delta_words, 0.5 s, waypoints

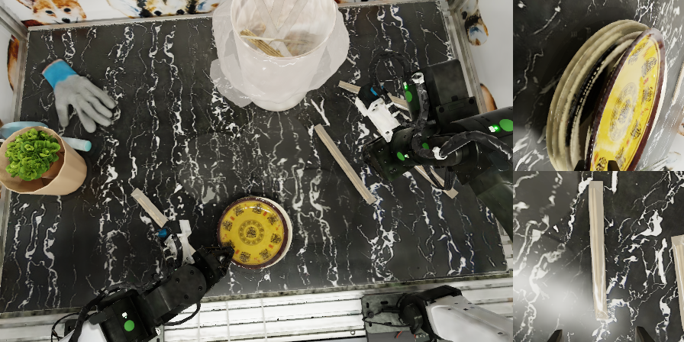R 215 570 180, -15 96 24, 84 0 54, 44. L -66 690 -1, 57 69 46, 53 -73 44, 15. Camera 746, -1 97 24, 100 1 0

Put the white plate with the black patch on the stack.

R right 0 tipaway 0 open 1 L left 52 up 33 tipnear 1 tipleft 6 open 60
